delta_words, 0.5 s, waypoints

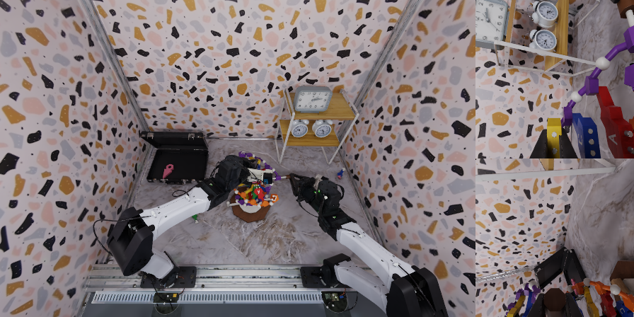R 240 672 457, -40 26 88, 5 96 -26, 15. L 82 605 481, 60 28 75, 7 92 -40, 11. Camera 879, 2 77 64, 100 -2 0

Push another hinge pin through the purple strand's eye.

R left 10 up 1 away 2 ccw 2 close 2 L left 10 near 3 tipaway 1 close 11
